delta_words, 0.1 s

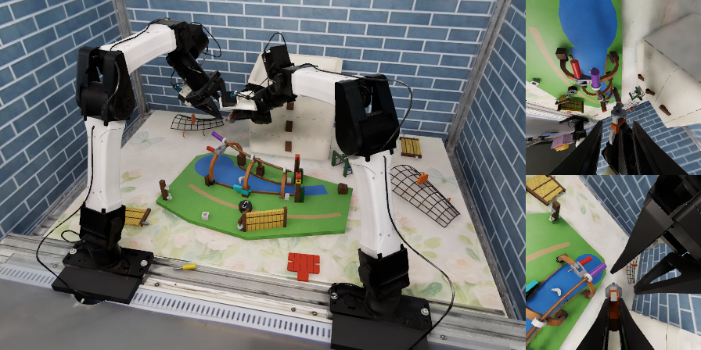R -68 485 890, -71 60 37, -18 -66 73, 11. L -113 475 903, 55 83 1, 46 -31 83, 41. Camera 704, 0 62 79, 100 0 0

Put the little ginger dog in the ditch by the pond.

R left 1 down 15 near 16 tipnear 15 cw 11 close 11 L left 50 up 14 near 4 tipaway 13 cw 14 tipleft 6 open 1
